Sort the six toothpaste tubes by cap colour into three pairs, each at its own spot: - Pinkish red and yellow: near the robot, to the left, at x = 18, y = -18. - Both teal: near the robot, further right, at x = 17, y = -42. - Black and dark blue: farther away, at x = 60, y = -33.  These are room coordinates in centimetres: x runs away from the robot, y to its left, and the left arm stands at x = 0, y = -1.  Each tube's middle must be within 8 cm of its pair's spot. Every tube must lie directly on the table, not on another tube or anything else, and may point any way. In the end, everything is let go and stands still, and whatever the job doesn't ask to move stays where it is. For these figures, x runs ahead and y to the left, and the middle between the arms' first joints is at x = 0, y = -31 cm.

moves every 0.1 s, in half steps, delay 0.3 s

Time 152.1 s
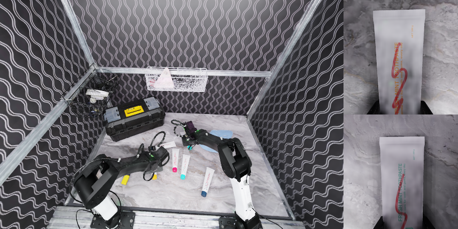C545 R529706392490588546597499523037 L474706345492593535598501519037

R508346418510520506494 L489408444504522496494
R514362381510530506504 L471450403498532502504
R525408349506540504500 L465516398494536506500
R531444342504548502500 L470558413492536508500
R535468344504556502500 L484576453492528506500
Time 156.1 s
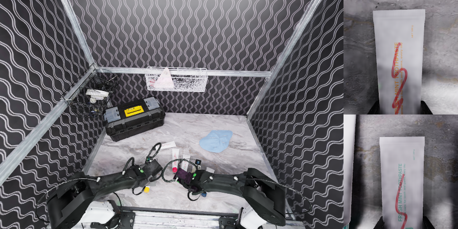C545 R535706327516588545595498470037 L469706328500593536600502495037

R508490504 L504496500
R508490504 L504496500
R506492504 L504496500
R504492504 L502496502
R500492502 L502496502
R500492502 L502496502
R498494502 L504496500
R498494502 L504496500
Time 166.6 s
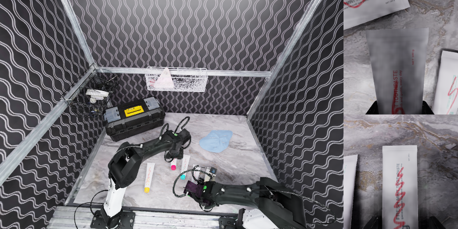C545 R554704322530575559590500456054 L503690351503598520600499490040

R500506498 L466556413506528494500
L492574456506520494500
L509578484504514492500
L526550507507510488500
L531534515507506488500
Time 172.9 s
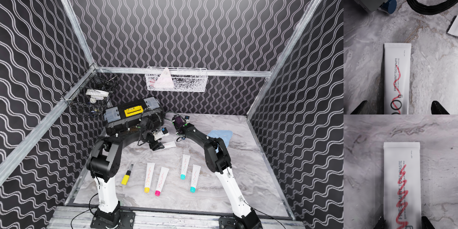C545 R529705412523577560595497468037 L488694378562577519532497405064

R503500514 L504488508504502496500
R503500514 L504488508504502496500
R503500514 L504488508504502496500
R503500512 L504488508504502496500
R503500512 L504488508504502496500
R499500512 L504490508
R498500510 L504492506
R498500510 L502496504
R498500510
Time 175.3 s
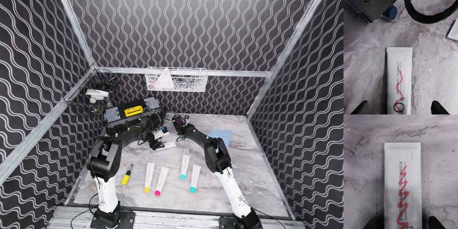C545 R529704413522576561595497469054 L489692380563575519531498405064

R492370464497496512500
R492382408485494513500
R492396370477496515500
R486428336469496515500
R476452325463494518500
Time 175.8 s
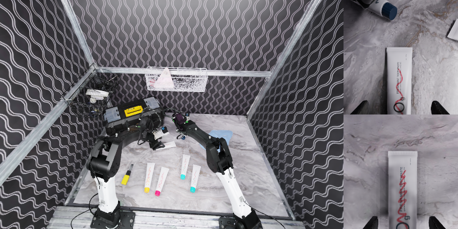C545 R529695411520577560595498470054 L489692380563575519531498405064

R476474319457494518500
R482484319455496518500
R486486318457498518500
R486484318459500518500
R484494339467502514500
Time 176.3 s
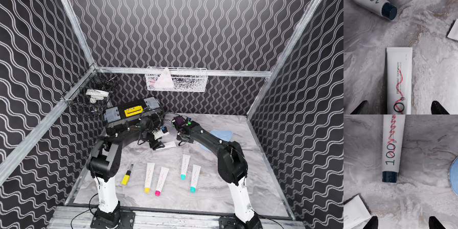C545 R526687379512591541597498476054 L489692380563575519531498405064

R485504359472502511500
R491516394480504505500
R496518420486506503500
R498508452494508504500
R499500468498506506500
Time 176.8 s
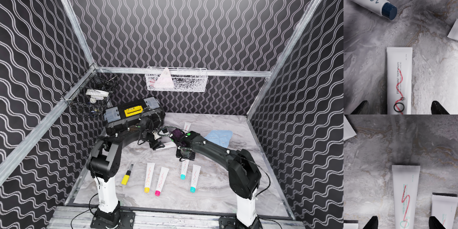C545 R523689352507597522598497479054 L489692380563575519531498405064

R495486484502506508500
R494476492504504508500
R494474494502504508500
R496474492502502506500
R496474492502502506500
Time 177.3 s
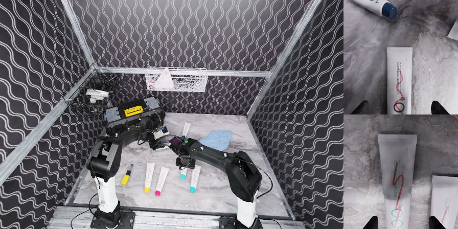C545 R524696344510598517597494478054 L489692380563575519531498405064

R496474492502502506500
R496474492502502506500
R496474492502502506500
R496474492502502506500
R498476492
R500486494
R502496496
hold
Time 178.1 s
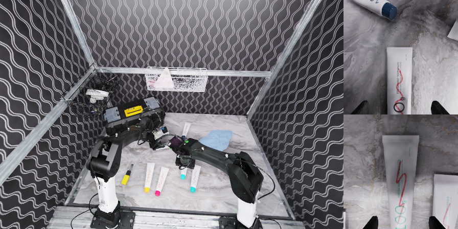C545 R523693344507598518597497477054 L489692380563575519531498405064

R502502498
R502502498
hold
hold
hold
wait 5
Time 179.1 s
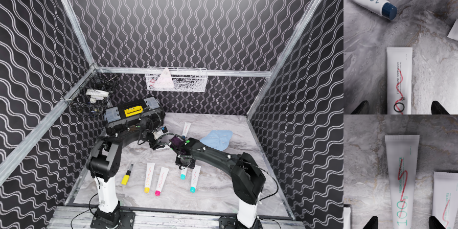C545 R523692343506598519597498476054 L489692380563575519531498405064

R500520500 L498518504
R500538498 L496538508
R502562498 L496558506
R502576498500498500500 L496570502
R496570502 L498562496
R494560504 L500548496
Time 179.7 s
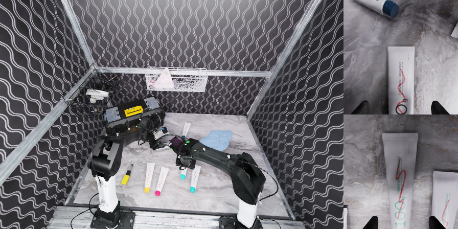C545 R523694343507598518597498476054 L488695381563575519531498405064

R492544506 L500530498
R494536506 L500520498
R498530502 L500516494
R500528500 L498514490
R504524498 L497514488
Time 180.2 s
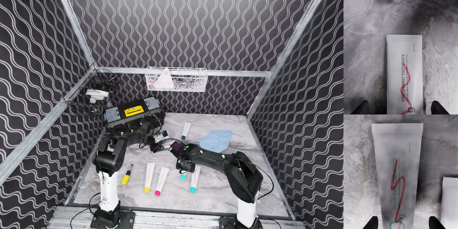C545 R523702343506598519597499477054 L488704382563575520531499405064

R504524498 L497514488
R504522496 L497514488
R504524496 L497514486
R506524496 L497514486
R506524496 L497514486
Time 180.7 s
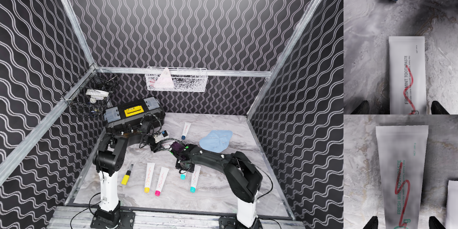C545 R523703343505598520597500477054 L488704382564574521531500405064

R506524496 L497514486
R506522496 L497514486
R504522496 L497510488
R504520496 L500506494
R504516498
R504514498
R504514498
R504514498
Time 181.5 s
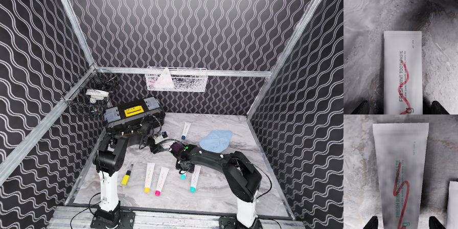C545 R523704343506598519597499477054 L488706381563575520531498405064

R504514498
R504512498
R502510498
R502508498
R502508498
R502508498
R502508498
R502508498
R502508498
R502506500
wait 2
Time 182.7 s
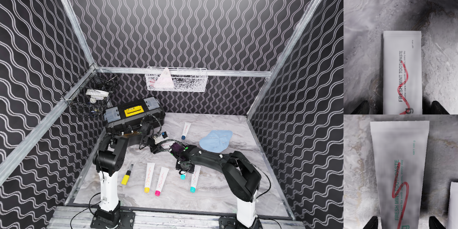C545 R523705343506598518597498477054 L488706380563575519531498405064

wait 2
R500500500500500500494 L500500500500500500494
R500502500500500500494 L500500500500500500494
R500500500500500500488 L500500500500500500488
R500500500500500500488 L500500500500500500488
R500500500500500500488 L500498500500500500488
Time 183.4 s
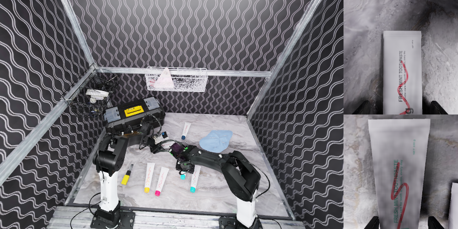C545 R523706343506598518597498477049 L488706380563575519531498405059

R502500500498500498488 L500498500500500500488
R502498498498500498488 L500496500500500500488
R502496500500500498488 L500496500500500500488
R496456506504500504494 L502452508506498500488
R490416510508500508494 L505408516512498499488
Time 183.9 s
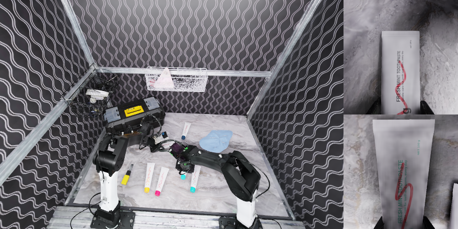C545 R523706343506598519597498477037 L488706380563575519531498405039

R508384496506502506494 L513372529512484499494
R523360481506502506504 L524336545514472499494
R560368445506506506500 L548354590512448497494
R592394414504508504500 L568394617506430498504
R613444393502510502500 L572444633498412498500
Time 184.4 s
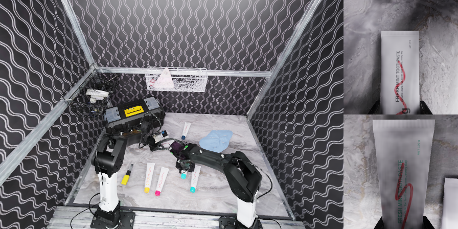C545 R524700342506598518597498477037 L488700381562576521534498406037

R619482388502512502500 L567484639492400500500
R596530409502512502500 L552508636492398500500
R573560433502512502500 L542506630498402500500
R538574464502510500500 L529514615504412498500
R512574491504508502500 L519528603508422498500
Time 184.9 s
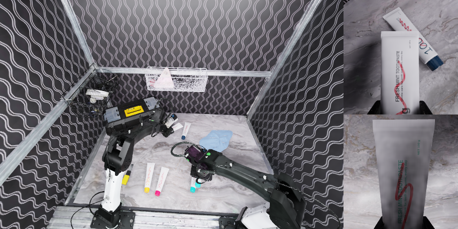C545 R545689322506598518597499474037 L506689406546576545570500428037

R489548513508506506500 L501548568506438498500
R483532519510506508500 L490560545504452500500
R481514521510506510500 L485538525504466500500
R485506517510504508500 L491508526510476498500
R489500513508504506500 L495496522512484497500
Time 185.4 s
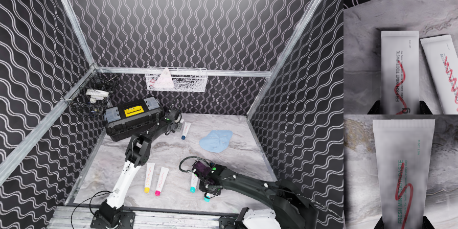C545 R552704314511598513596493472037 L513701421527578557591499458037

R492496510506504504500 L495500520510486500500
R494494508506504504500 L495500516508488500500
R496494506506504502500 L495498514508490502500
R496494506504504502500 L495498512506490502500
R498494506504504502500 L494498510506492502500
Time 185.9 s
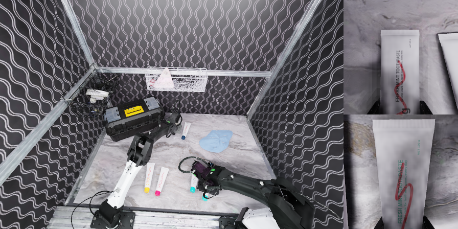C545 R551706316509598515596496471037 L512706422523577559594498465037

R498494506504504502500 L494498510506492502500
R498494506504504502500 L494498510506492502500
R498494506504504502500 L496498508506492502500
R498494504504504502500 L496498508506492502500
R498494504 L494498508504492502500
R498494504 L494498508504492502500
R498494504 L494498506504492502500
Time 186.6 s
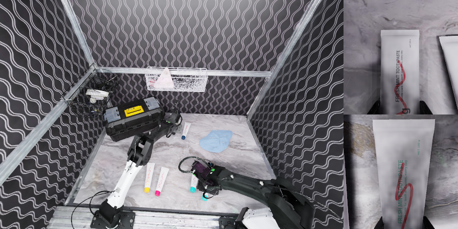C545 R551706316509598516595496470037 L512706423523577560594498466037

R498494504 L494498506504494504500
R498494504 L494498506504494504500
R498494504504500500518 L494498506504494504518
R498496504504500500518 L494500506504494504518
R498494504504500502512 L494498506504494502512
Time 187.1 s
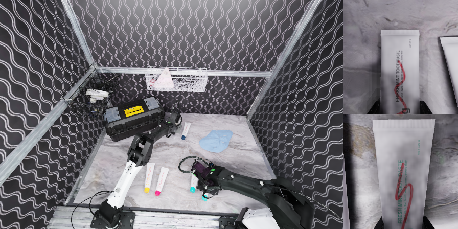C545 R551706316509598516595497469037 L512706423523576560594498467037

R500494504 L496498506504494502500
R494462508506500506500 L498440510508494500500
R491432512508500510500 L501384512514494495500
R497398512508500508500 L492358496510494498500
R506380510504502504500 L483342479506494500500
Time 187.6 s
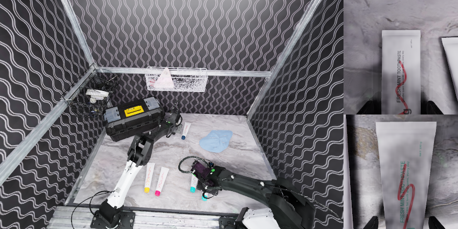C545 R550705316508598518595498469054 L512706423522576561594499467054

R534406506496500496500 L472346453506496500500
R556440503487498489500 L469356437510496498500
R568484503483496483500 L460412424506496500500
R558506505485492485500 L461462428504496500500
R538510506490490490500 L466490448504494500500
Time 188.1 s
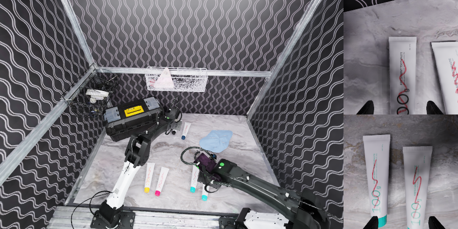C545 R549687321501597525594508467054 L509693419521578559594499467054

R524512507492490494500 L472494465504494500500
R514512499492490496500 L485468487512494495500
R508512496492492496500 L492446498516494493500
R502512494492494498500 L498430508518494493500
R502510494492494498500 L503428514518496493500
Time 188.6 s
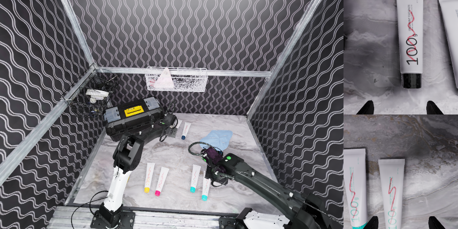C545 R558686323508598520594500467054 L501698403518583553594501467054

R502510494494496498500 L501434512516496493500
R502510494494496500500 L500440510514496495500
R502510494494496500500 L500442510514496495500
R502510494494496500500 L500442508514496495500
R502508496494496500500 L498442508514496495500
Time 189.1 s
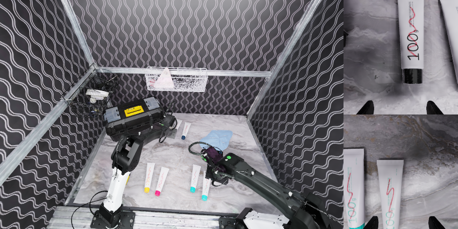C545 R559686323508598520595499468054 L501696403519582555595500467054

R500508496494496500500 L498442508512496495500
R500508496494496500500 L498442508512496495500
R500508496494498500500 L500442508512496495500
R500508496494498500500 L502442508512496495500
R500508496494498500500 L500442508512496495500
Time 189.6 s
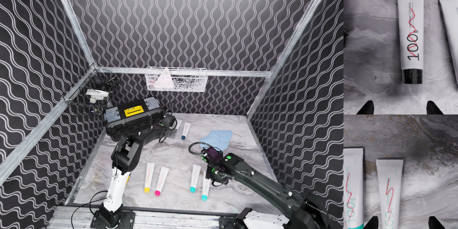C545 R559686323508598520595498469054 L501696403519581555595500467054

R500508496494498500500 L500442508512496495500
R500508496494498500500 L500442508512496495500
R500506496 L500442508512496495500
R500504496 L500442508512496495500
R500502496 L500446508512496497500
L498462506508496498500
L498484504
L500498502
hold
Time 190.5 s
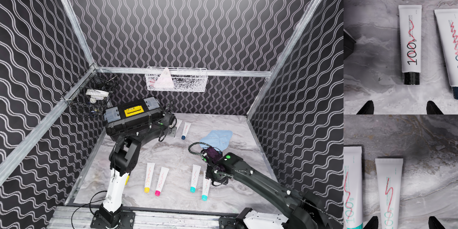C545 R559687323508598518595498469054 L501690404520579558595499468054

hold
hold
hold
hold
hold
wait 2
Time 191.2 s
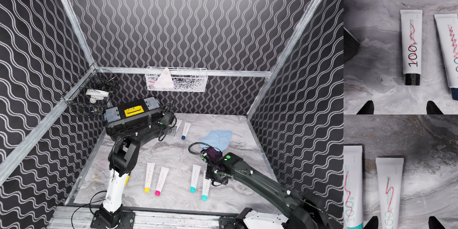C545 R558687323508598518595498469054 L500689404519578559595500469054

hold
hold
hold
hold
hold
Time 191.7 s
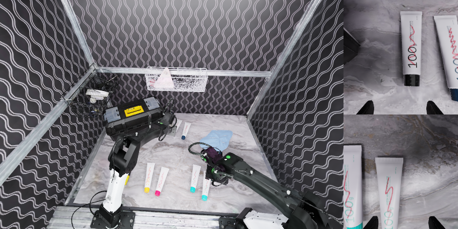C545 R559687323508598518595498469054 L501689404520578560595500469054

done
